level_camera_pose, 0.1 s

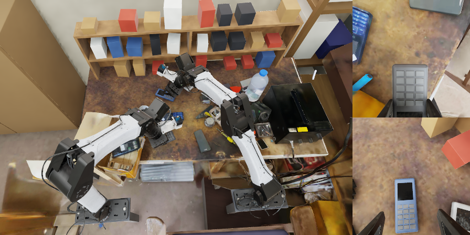R -46 842 621, -57 77 28, 43 0 90, 72. L -68 820 338, 24 96 12, 42 1 -91, 44. Camera 914, -1 88 47, 100 1 0
R488711405443577528543500590072 L483705335524596512542501409044

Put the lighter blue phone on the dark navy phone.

R487714404443578526541500591073 L484703333529595513538501408033
